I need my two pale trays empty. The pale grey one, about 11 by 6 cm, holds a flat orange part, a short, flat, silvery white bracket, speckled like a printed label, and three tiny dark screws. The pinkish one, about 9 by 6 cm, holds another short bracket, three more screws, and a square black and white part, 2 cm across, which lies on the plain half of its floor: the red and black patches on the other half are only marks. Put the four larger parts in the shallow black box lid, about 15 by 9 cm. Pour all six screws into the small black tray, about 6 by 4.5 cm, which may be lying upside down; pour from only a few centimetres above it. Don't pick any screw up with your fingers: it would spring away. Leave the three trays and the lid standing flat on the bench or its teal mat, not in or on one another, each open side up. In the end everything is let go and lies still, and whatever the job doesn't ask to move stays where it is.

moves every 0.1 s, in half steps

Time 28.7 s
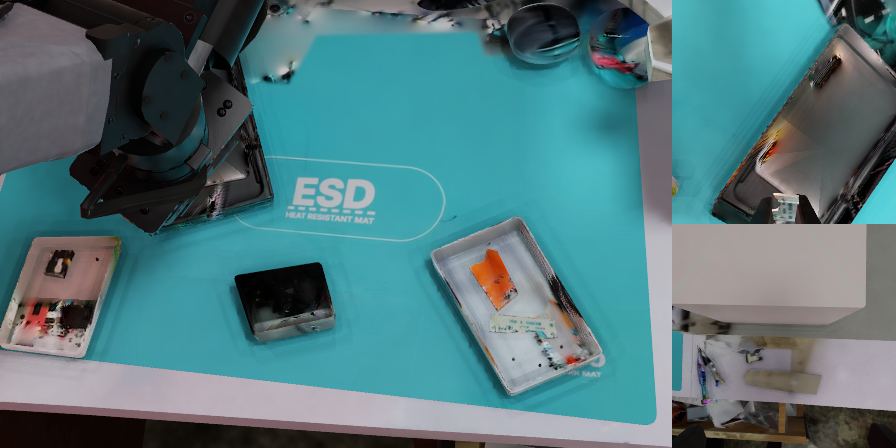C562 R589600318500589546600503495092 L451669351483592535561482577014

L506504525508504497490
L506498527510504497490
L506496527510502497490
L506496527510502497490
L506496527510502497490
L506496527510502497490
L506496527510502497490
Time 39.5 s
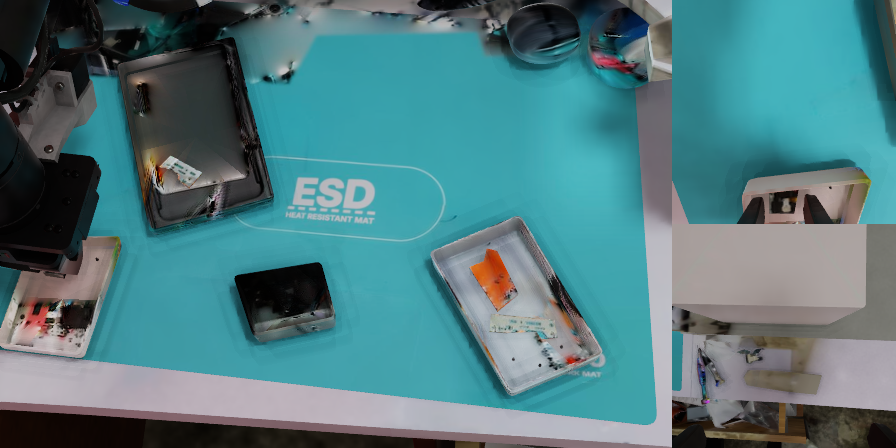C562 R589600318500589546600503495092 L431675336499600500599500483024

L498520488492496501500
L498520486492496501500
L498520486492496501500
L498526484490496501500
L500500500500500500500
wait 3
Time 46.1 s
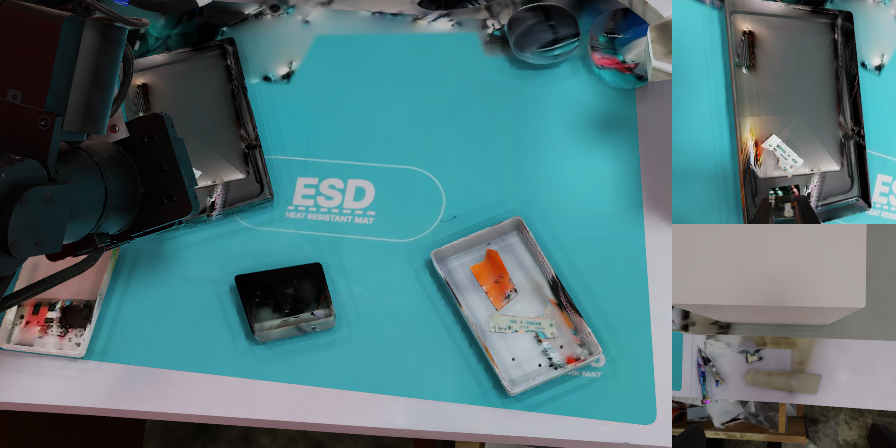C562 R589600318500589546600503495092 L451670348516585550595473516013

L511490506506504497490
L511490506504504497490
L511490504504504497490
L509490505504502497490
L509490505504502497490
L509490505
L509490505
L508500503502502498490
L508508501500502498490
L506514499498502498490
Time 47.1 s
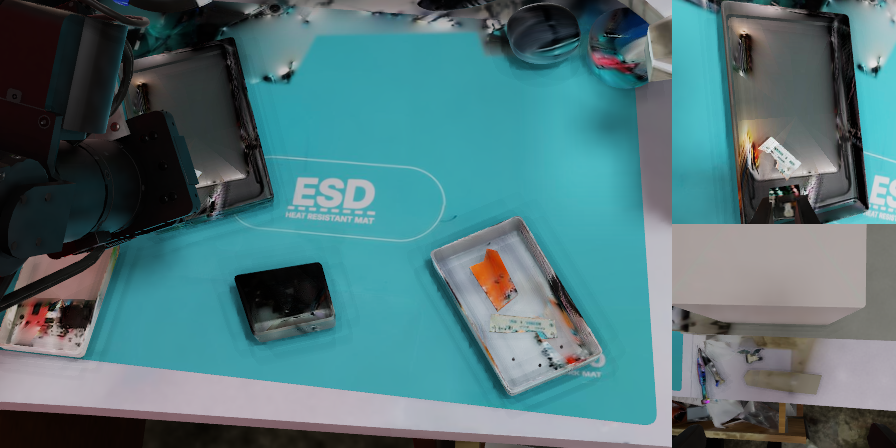C562 R589600318500589546600503495092 L451670348516585550595473515013

L506520497496502501490
L505516495496502501514
L506508497498502500510
L506504499500502498508
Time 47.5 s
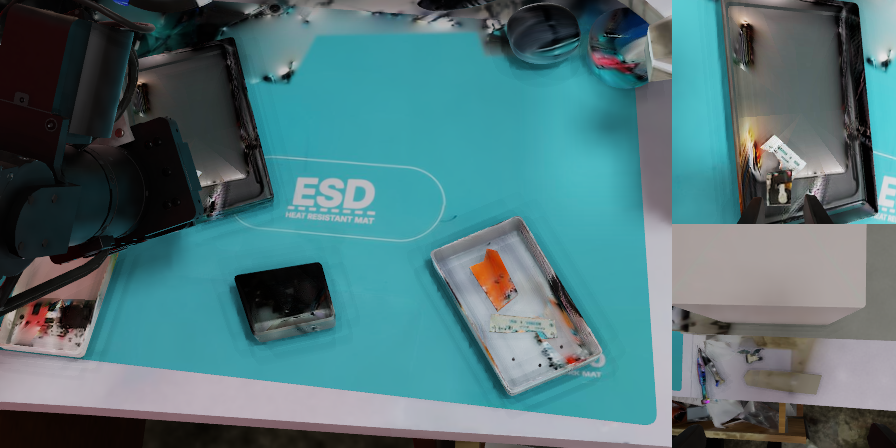C562 R589600318500589546600503495092 L451672348516586549595474515024

L506502499
L506502499
L504504499
L504488501504502497500
L505474505508502497500
L507436509518502495500
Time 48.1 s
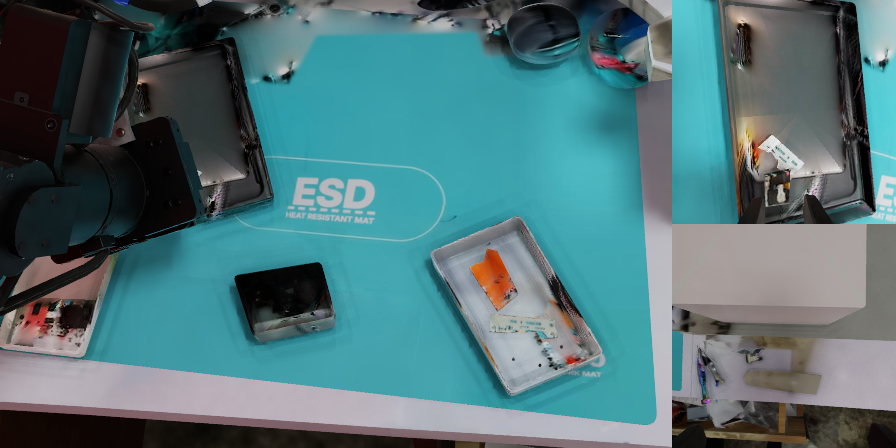C562 R589600318500589546600503495092 L451671348517586549595473515023

L508400515529502492500
L495384507538506496509
L481390493539510502509
L457430470535514517521
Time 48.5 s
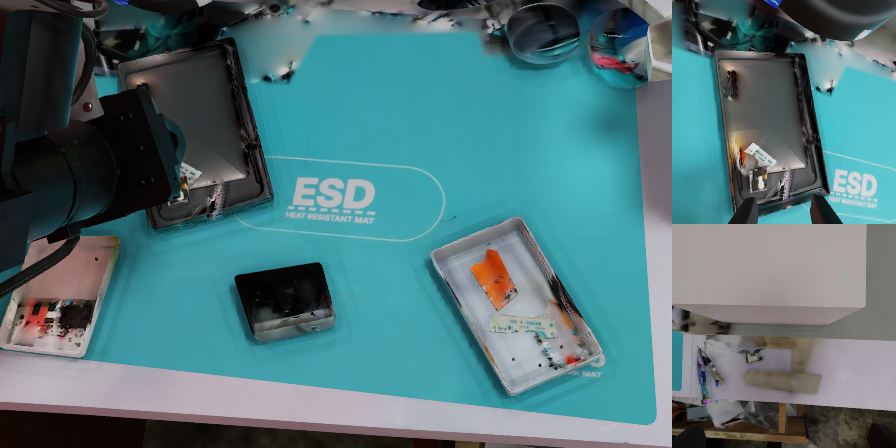C562 R589600318500589546600503495092 L451657348521576561595469507035

L439458458530514528516
L445474470526510527509
L435476473527510530518
L431472474531512534518
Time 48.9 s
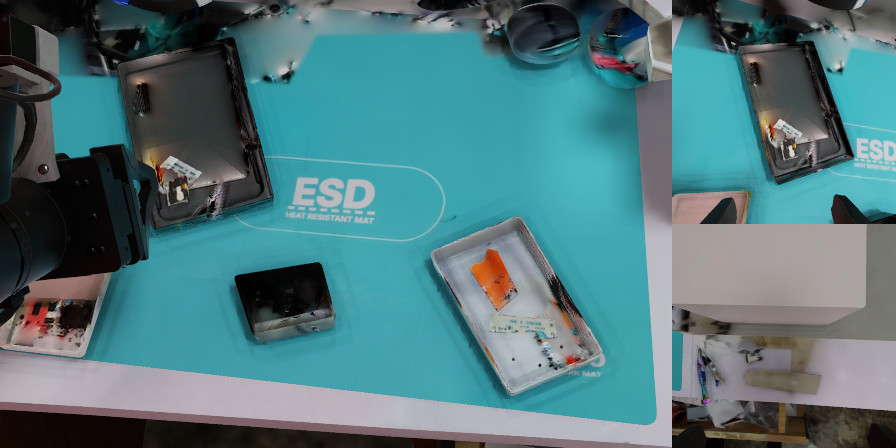C562 R589600318500589546600503495092 L444656339518573566598480496060

L436472475529508530509
L435472473529510530514
L440476474529512532514
L448482479522508527508
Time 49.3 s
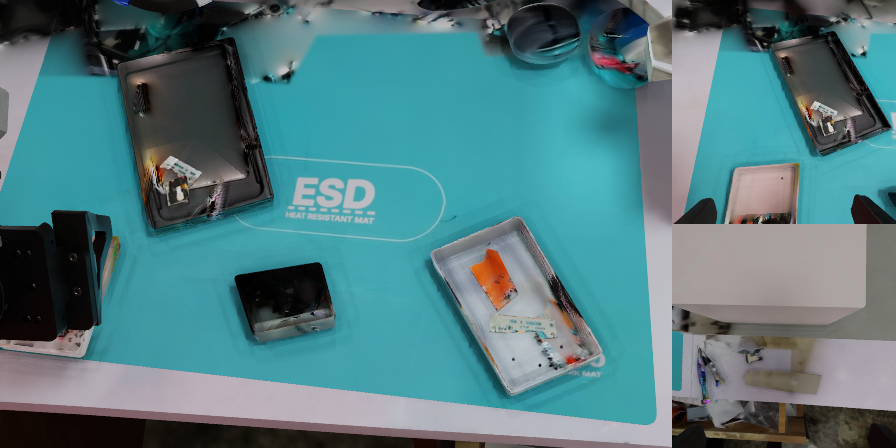C562 R589600318500589546600503495092 L435656333513569572599493488077

L465498485515510520505
L476508491508512515505
L480514491506508511500
L491512495503508508500
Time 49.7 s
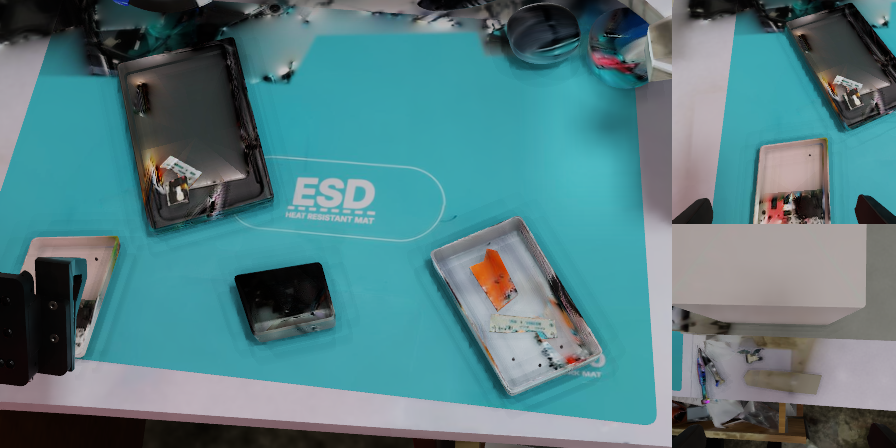C562 R589600318500589546600503495092 L430660329510570571599502485082

L502506502505508503500
L503506504504508499500
L502512502502506500500
L500510502500504500500
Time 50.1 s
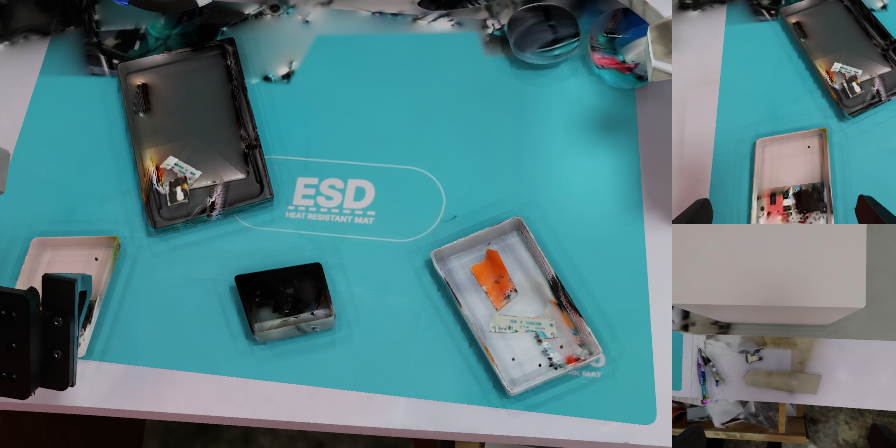C562 R589600318500589546600503495092 L430663328511571570598503481082

L503504504
L503504506502504498500
L503506504
L502508502502504498500
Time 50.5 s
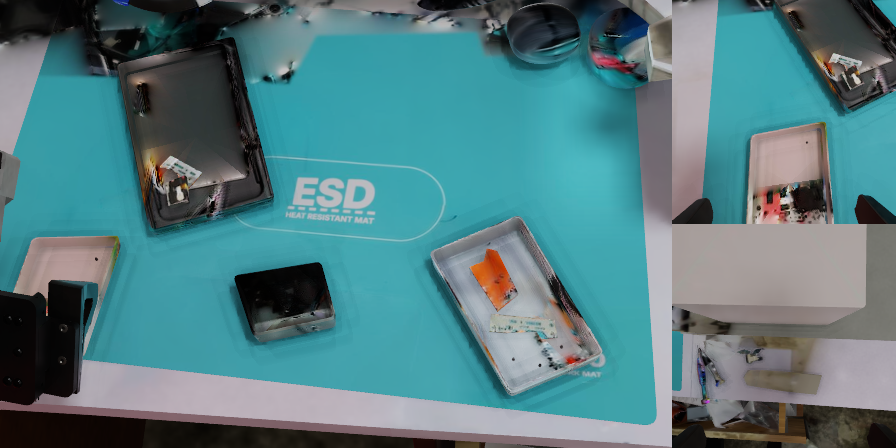C562 R589600318500589546600503495092 L431665328512572568598503480082

L500502502
L499494506
L499492508
L499492508
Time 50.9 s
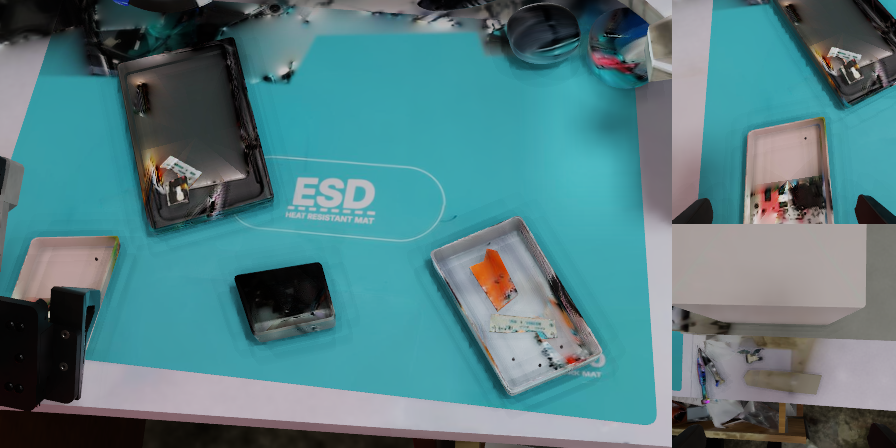C562 R589600318500589546600503495092 L431666327513573568598503479082

L499492508
L499492506
L499492506
L499492506
L499492506
L499492506
L499492506
L499492506
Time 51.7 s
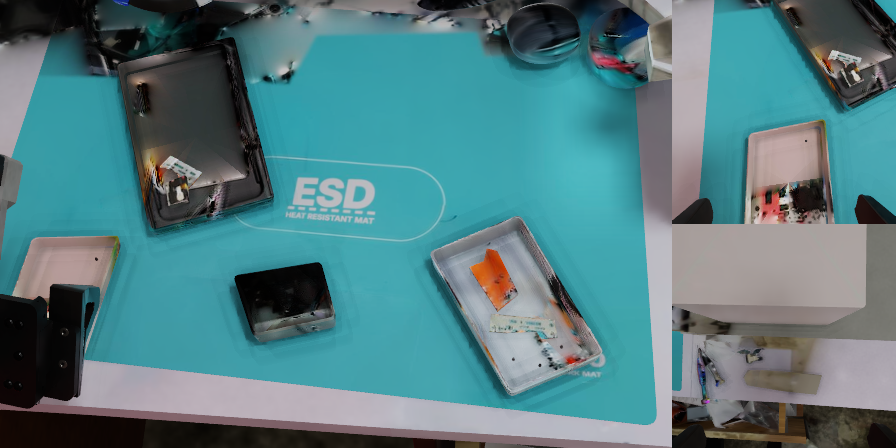C562 R589600318500589546600503495092 L431665328513572568598503479082

L499494504
L500496502
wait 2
L500504500498500500500
L500510498496498499500
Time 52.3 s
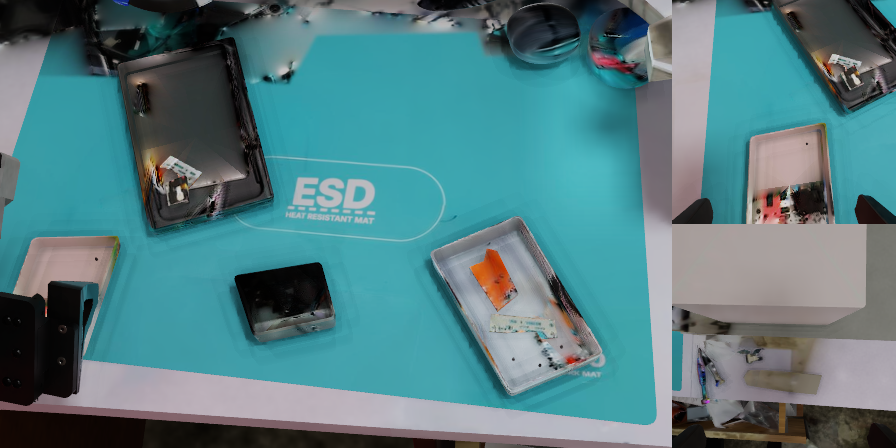C562 R589600318500589546600503495092 L431665328513572569598502479082

L500514498
L499516496494498499500
L499518496492498499500
L499516496492498497500
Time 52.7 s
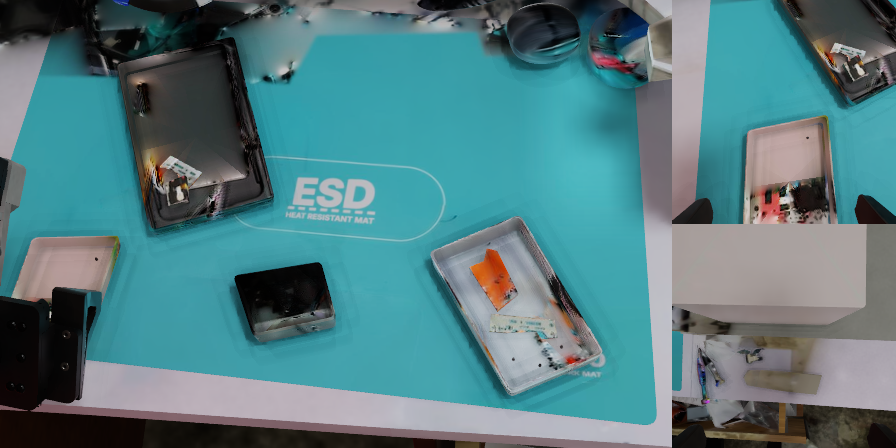C562 R589600318500589546600503495092 L431668328513574566598502479082

L499518496492498497500
L499516496494498499500
L502514498494498499500
L501514496494498499500
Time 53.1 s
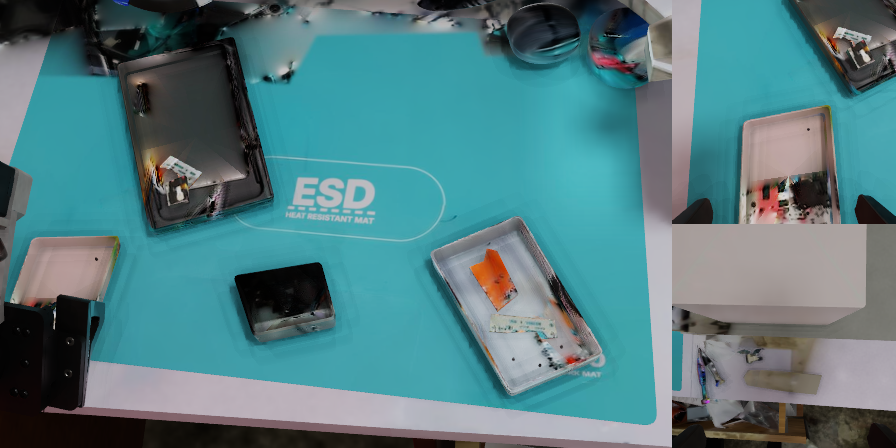C562 R589600318500589546600503495092 L430670327513576564598501479082

L499518494492496499500
L501516494492496499500
L499518494492496499500
L499518494492496499500
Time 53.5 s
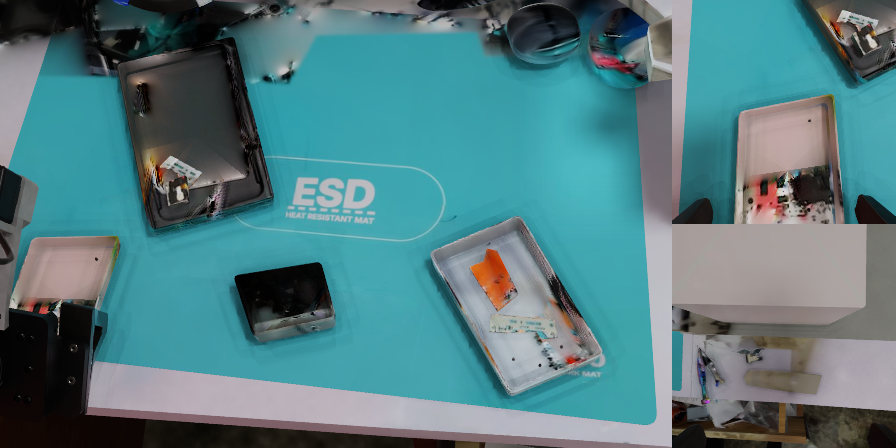C562 R589600318500589546600503495092 L430672326512578561598501479082

L499518492492496499500
L501518492492496499500
L501516492492496499500
L499518490490496499500
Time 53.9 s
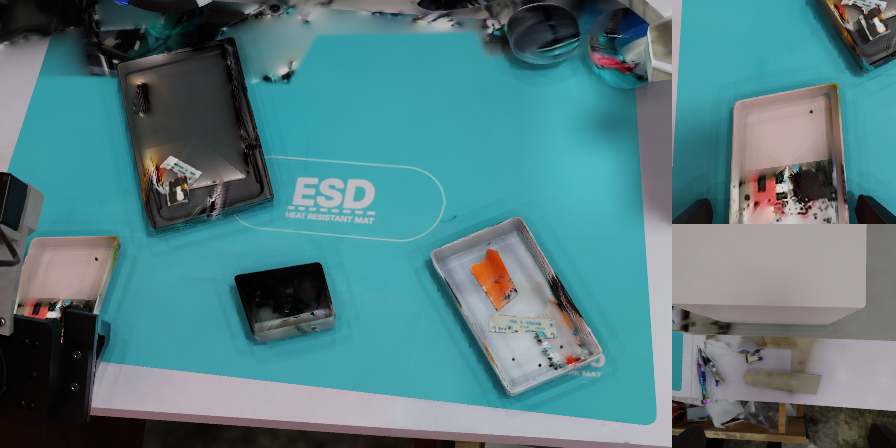C562 R589600318500589546600503495092 L430675325512580558598501479082

L499520490490496499500
L501520490490498499500
L500522488490498499500
L497526482486498500500
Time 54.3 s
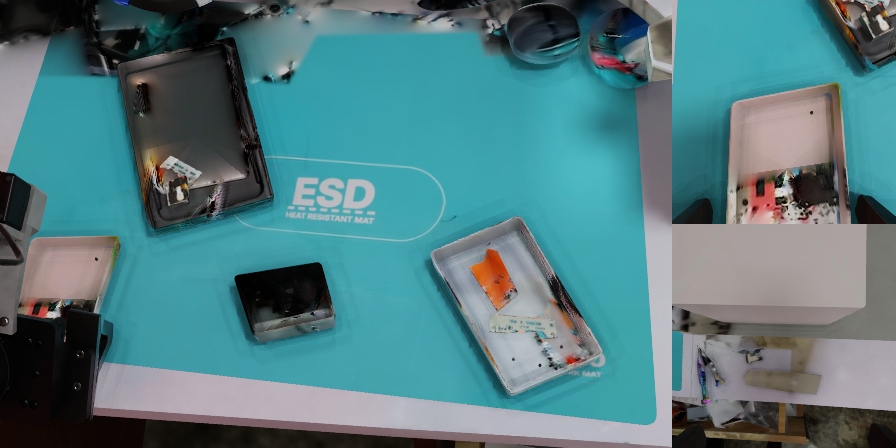C562 R589600318500589546600503495092 L430675326512580559598501479082

L500500500500500500500
L500500500
hold
hold
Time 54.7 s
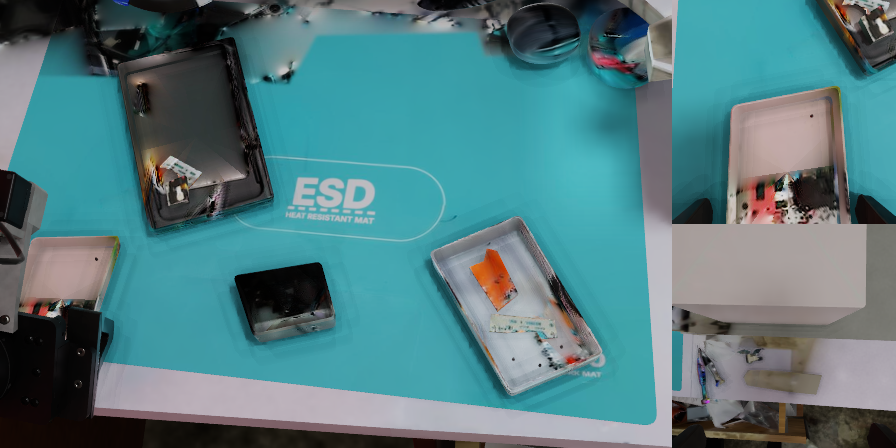C562 R589600318500589546600503495092 L430675326512580559598501479082

L500502498500500500467
L500502498498500500467
L500502498498500500482
L500502498498500500489
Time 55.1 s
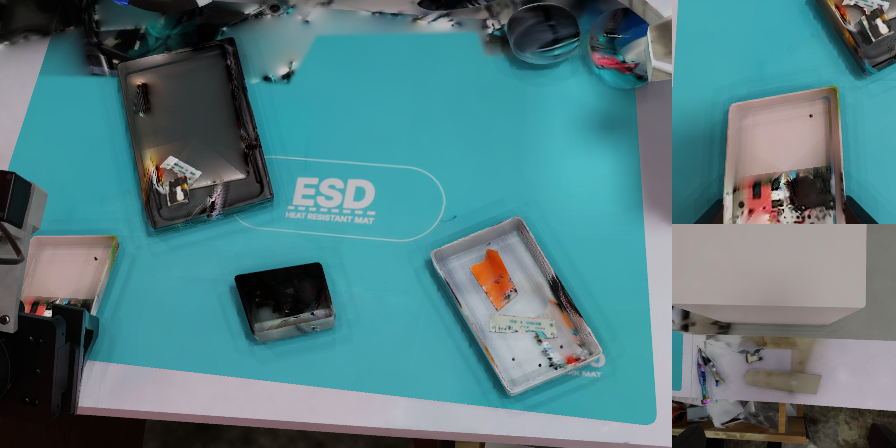C562 R589600318500589546600503495092 L431675326512580559598501479060

L500502498498500500489
L500502498498500500489
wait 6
L500490502504500499490
L501476506510500499490
L502444516522500497490
L502414526534500497490
L506404527534504499490
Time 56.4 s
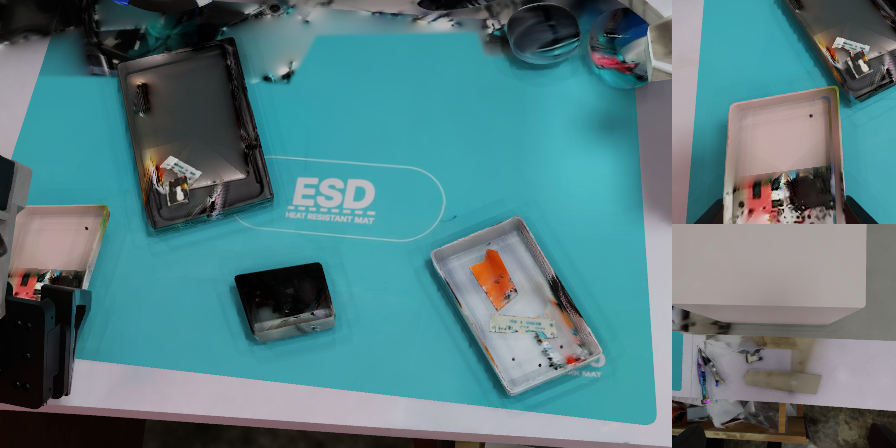C562 R589600318500589546600503495092 L431667329514572568598502479060

L509410523529508504490
L518434514510516515490
L528444512499522522490
L534452509492528529490
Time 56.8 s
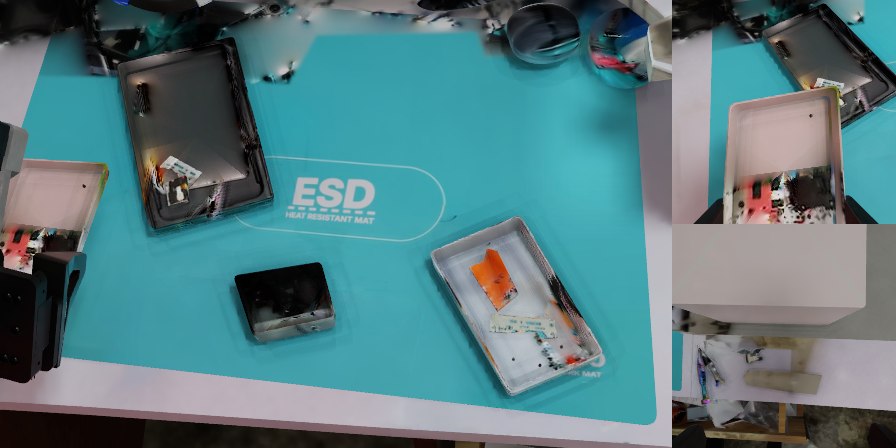C562 R589600318500589546600503495092 L434658331516569570595507471060

L532464499485530537490
L525478492480528541490
L521486489476528544490
L518486487476528546490
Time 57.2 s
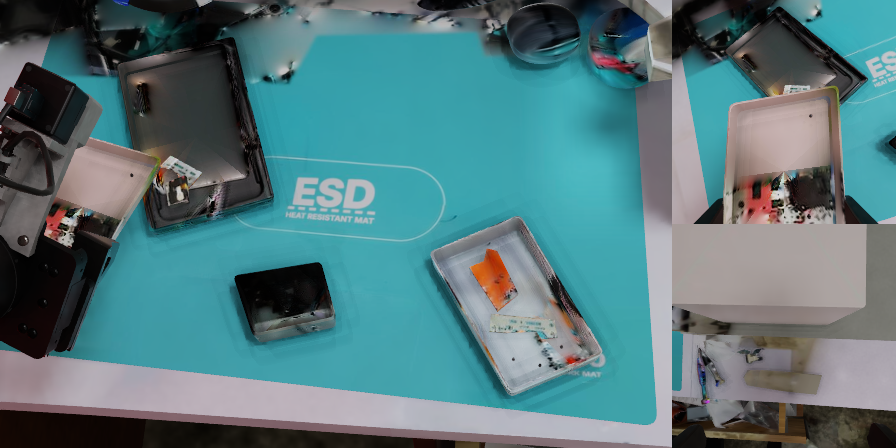C562 R589600318500589546600503495092 L441653332517577561587518454060

L516484488476528546490
L516482488476530546490
L516482488476528546490
L514482486476528546490
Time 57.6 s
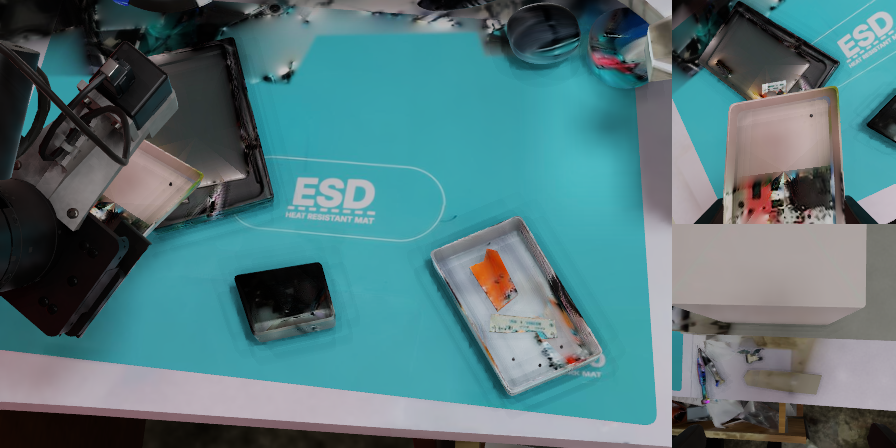C562 R589600318500589546600503495092 L446651331511586550573527437060

L514482484476530546490
L512482482477530548490
L512482482475530548490
L512480482475530548490
